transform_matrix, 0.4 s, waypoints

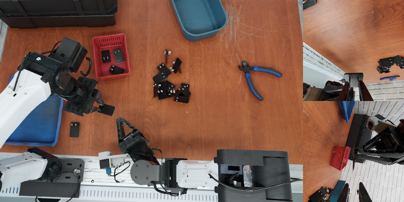R 140 83 118, 81 56 -17, 4 25 97, 16. L 186 152 123, -13 -42 -90, 95 -33 1, 14. Camera 8 4 855, 26 -1 -96, 4 -100 2
right matrix: -0.585 0.037 0.811 0.140 0.791 0.246 0.560 0.083 -0.179 0.969 -0.173 0.118; gripper: 0.016
left matrix: 0.298 0.945 -0.132 0.186 0.848 -0.326 -0.419 0.152 -0.439 0.013 -0.898 0.123; gripper: 0.014

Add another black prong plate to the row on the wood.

right matrix: -0.559 0.052 0.828 0.144 0.811 0.245 0.532 0.073 -0.175 0.968 -0.179 0.117
left matrix: 0.623 0.771 -0.132 0.175 0.717 -0.630 -0.299 0.171 -0.314 0.091 -0.945 0.114; gripper: 0.007
